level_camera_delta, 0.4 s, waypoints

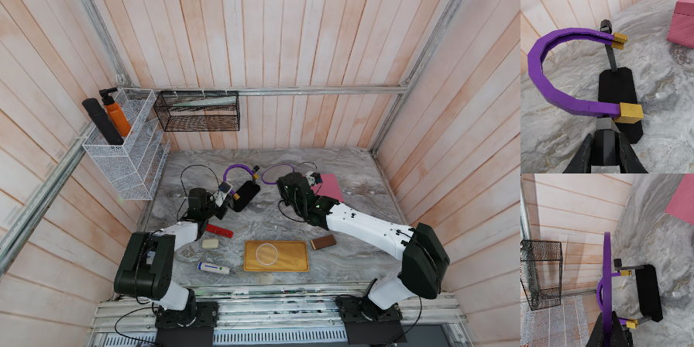R 76 654 500, -25 43 87, 31 89 -35, 6. L -144 784 507, 44 47 76, 78 20 -59, 24. Camera 895, -1 78 63, 100 1 0

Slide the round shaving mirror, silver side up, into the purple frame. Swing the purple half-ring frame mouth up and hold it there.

R440506503465462481494 L503502497470501462476
